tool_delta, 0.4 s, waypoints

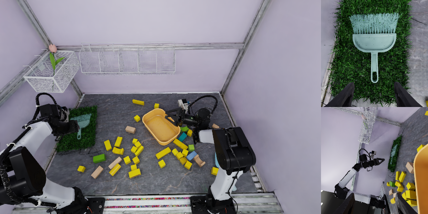R 33 591 436, -97 -5 24, 0 97 22, 59. L -511 683 407, -15 88 45, 96 2 28, 60. Camera 790, 0 77 64, 100 1 0

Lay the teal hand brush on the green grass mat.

done
